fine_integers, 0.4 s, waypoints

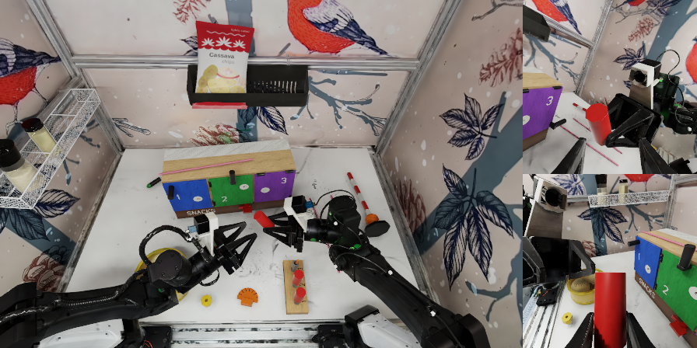R 221 -66 261, 19 98 -11, 98 -20 -9, 27. L 188 -8 290, 57 -80 17, -79 -48 38, 46. Camera -116 -31 883, 63 -2 -77, -1 -100 2
22123,-6590,26060,-14737,-11136,-12256,2662,18763,-834,28988,15187,-4301,14581,4616

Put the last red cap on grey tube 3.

21151,-6696,28729,-13757,-11328,-13280,0,19104,-1110,30239,14668,-4332,14776,4726
